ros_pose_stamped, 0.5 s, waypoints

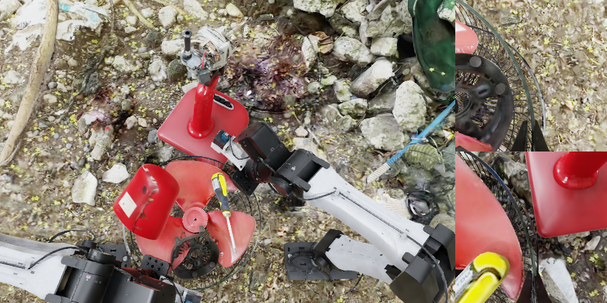R 203 -58 129, 20 45 -87, 79 -60 -13, 3. L -55 83 129, -7 -43 -90, -95 32 -7, 7. Camera 0 2 883, 32 -6 -95, -1 -100 6
right_pose: {position: {x: 0.2025, y: -0.0576, z: 0.1293}, orientation: {x: -0.874, y: -0.415, z: -0.192, w: 0.164}}
right_gripper: {position: 0.0027}
left_pose: {position: {x: -0.0555, y: 0.0829, z: 0.1292}, orientation: {x: 0.563, y: -0.796, z: 0.158, w: 0.157}}
left_gripper: {position: 0.0068}

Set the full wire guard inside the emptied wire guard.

right_pose: {position: {x: 0.2090, y: -0.0409, z: 0.1159}, orientation: {x: -0.859, y: -0.432, z: -0.218, w: 0.166}}
right_gripper: {position: 0.0000}
left_pose: {position: {x: -0.0585, y: 0.0903, z: 0.1136}, orientation: {x: 0.557, y: -0.800, z: 0.159, w: 0.160}}
left_gripper: {position: 0.0000}
